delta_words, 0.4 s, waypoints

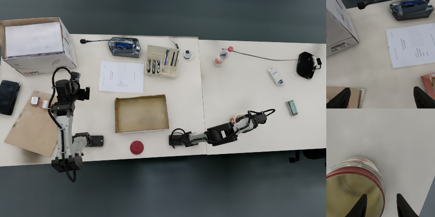R 703 1245 87, 34 94 -9, 33 -21 -92, 44. L -307 1105 284, 9 77 63, 99 1 -16, 94. Camera 1331, 13 98 15, 99 -14 0

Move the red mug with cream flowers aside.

R right 8 down 11 away 2 tipaway 1 ccw 1 tipright 2 close 1 L right 0 open 1
